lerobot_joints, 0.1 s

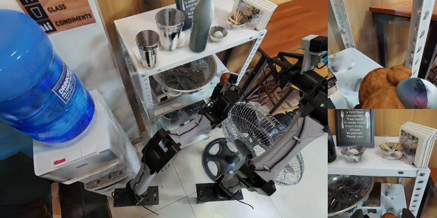R joints -48 88 126 -56 -72 -18, 315 -308 37, 91 41 -9, 41 -91 0, 42. L joints -55 118 98 10 -32 -4, 426 -252 -227, 91 -38 -15, -39 -92 -4, 45. Camera -83 47 458, 50 0 -87, -5 -100 -2
{"right_j1.pos": -48.4, "right_j2.pos": 87.9, "right_j3.pos": 125.8, "right_j4.pos": -56.0, "right_j5.pos": -71.6, "right_j6.pos": -18.2, "right_grip.pos": 46, "left_j1.pos": -54.8, "left_j2.pos": 118.2, "left_j3.pos": 97.5, "left_j4.pos": 10.5, "left_j5.pos": -31.9, "left_j6.pos": -4.2, "left_grip.pos": 49}

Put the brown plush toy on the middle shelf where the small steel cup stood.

{"right_j1.pos": -48.4, "right_j2.pos": 87.9, "right_j3.pos": 125.8, "right_j4.pos": -56.0, "right_j5.pos": -71.6, "right_j6.pos": -18.2, "right_grip.pos": 46, "left_j1.pos": -54.6, "left_j2.pos": 118.6, "left_j3.pos": 97.9, "left_j4.pos": 10.4, "left_j5.pos": -32.0, "left_j6.pos": -4.1, "left_grip.pos": 47}
